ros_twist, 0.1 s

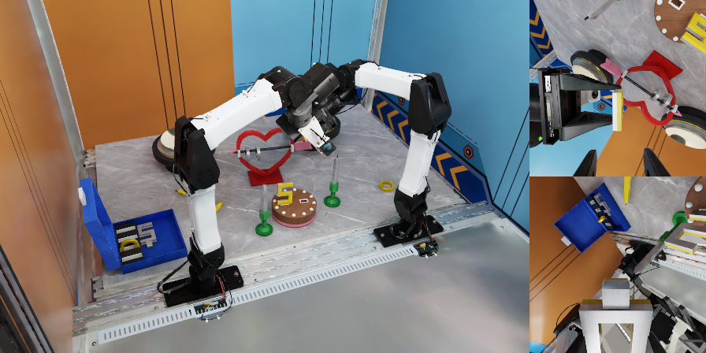R 236 -52 255, -21 86 -46, -53 -49 -69, 43. L 163 -16 319, 61 -32 -72, -15 85 -50, 38. Camera -760 404 920, 75 -26 -60, -33 -94 0

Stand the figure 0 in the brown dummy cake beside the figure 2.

right_twist: {linear: {x: 0.000, y: 0.000, z: 0.000}, angular: {x: 0.00, y: 0.00, z: 0.00}}
right_gripper: {position: 0.000}
left_twist: {linear: {x: 0.000, y: 0.000, z: 0.000}, angular: {x: 0.00, y: 0.00, z: 0.00}}
left_gripper: {position: 0.037}
